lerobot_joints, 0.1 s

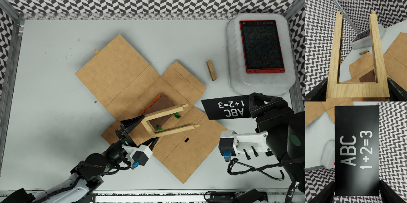R joints 24 67 99 -76 15 -98, 259 -234 366, 73 5 -68, 60 43 68, 68. L joints -49 86 15 72 3 38, 243 13 164, 62 -79 -1, -63 -49 -60, 84. Camera 155 7 851, 25 -1 -97, -1 -100 1
{"right_j1.pos": 24.3, "right_j2.pos": 67.4, "right_j3.pos": 98.9, "right_j4.pos": -75.7, "right_j5.pos": 15.1, "right_j6.pos": -98.5, "right_grip.pos": 74, "left_j1.pos": -48.5, "left_j2.pos": 85.9, "left_j3.pos": 14.9, "left_j4.pos": 71.9, "left_j5.pos": 3.1, "left_j6.pos": 37.9, "left_grip.pos": 92}

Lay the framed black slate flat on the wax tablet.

{"right_j1.pos": 25.9, "right_j2.pos": 69.5, "right_j3.pos": 99.9, "right_j4.pos": -77.4, "right_j5.pos": 15.7, "right_j6.pos": -98.2, "right_grip.pos": 58, "left_j1.pos": -48.8, "left_j2.pos": 86.5, "left_j3.pos": 15.5, "left_j4.pos": 76.0, "left_j5.pos": 3.9, "left_j6.pos": 38.1, "left_grip.pos": 75}
